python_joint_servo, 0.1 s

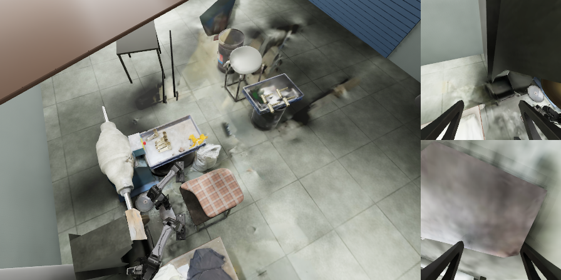R joints 44 185 80 20 -11 15, 187 -24 -395, -7 18 -98, 47 -86 -20, 92. L joints 65 90 94 -60 49 47, 269 528 303, 83 0 -56, 2 -100 3, 92. Camera -235 483 1960, -4 -48 -88, -100 8 0
right.servo_j([0.765, 3.232, 1.399, 0.346, -0.186, 0.265])
right.gripper.move(0.092)
left.servo_j([1.129, 1.576, 1.647, -1.052, 0.860, 0.821])
left.gripper.move(0.092)

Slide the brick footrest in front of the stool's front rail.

right.servo_j([0.855, 3.196, 1.425, 0.366, -0.243, 0.387])
